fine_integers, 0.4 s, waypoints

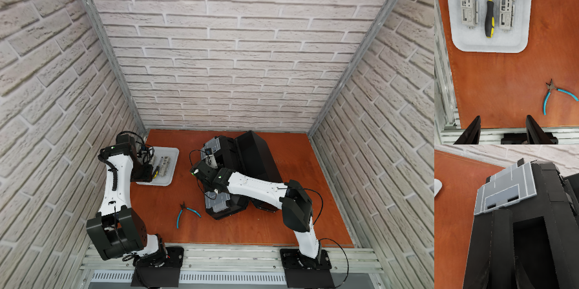R 354 88 174, 82 1 -57, 13 -98 18, 23. L 264 384 201, 17 0 -99, -1 -100 0, 48. Camera -104 79 884, 64 -1 -77, 1 -100 2
35395,8819,17375,26849,3070,14038,2330,26420,38375,20145,-31292,130,-2616,4802

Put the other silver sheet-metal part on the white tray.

35172,8565,16563,27663,2734,13448,0,26491,38416,20172,-31276,98,-2536,4893
